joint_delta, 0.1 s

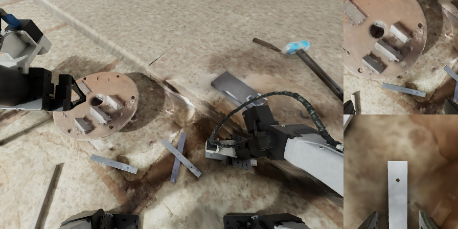R joints 5 81 38 -43 -19 -75, 214 -156 21, 5 33 -94, 99 -15 0, 46. L joints 12 76 97 -85 6 12, 268 271 297, 45 -2 -89, -2 -100 1, 93. Camera 93 26 538, 49 1 -87, 1 -100 -1

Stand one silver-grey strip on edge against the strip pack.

R500505497506502500501
